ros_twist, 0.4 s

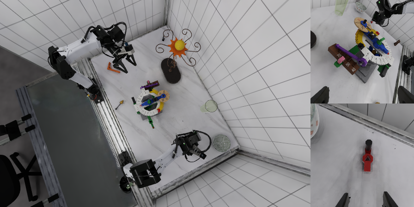R 457 -402 54, 33 -58 -74, -88 -47 -2, 45. L 318 232 245, 28 -86 -42, -74 -48 47, 90. Camera 297 -149 976, 8 16 -98, 89 -45 0

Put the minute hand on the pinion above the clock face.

right_twist: {linear: {x: 0.008, y: -0.023, z: -0.022}, angular: {x: -0.08, y: 0.03, z: -0.09}}
right_gripper: {position: 0.046}
left_twist: {linear: {x: 0.000, y: 0.000, z: 0.000}, angular: {x: 0.00, y: 0.00, z: 0.00}}
left_gripper: {position: 0.090}
